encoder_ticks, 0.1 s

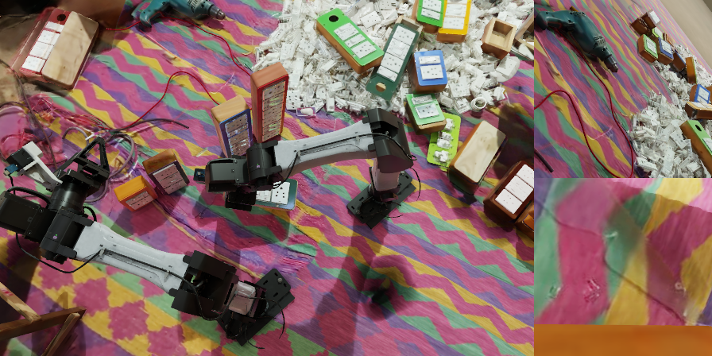R joints 57 103 84 -56 13 11, 246 82 122, 32 10 -94, 67 -73 15, 83. L joints 30 100 99 -44 71 -1, 430 294 342, 67 -71 -23, -41 -61 68, 93. Camera -26 212 1073, 24 -20 -95, -65 -76 0
2695,3220,3008,1412,2191,2174,83,2389,3189,3180,1544,2860,2038,93

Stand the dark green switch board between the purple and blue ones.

2729,3142,2964,1510,2320,2224,41,2389,3189,3180,1544,2860,2038,95
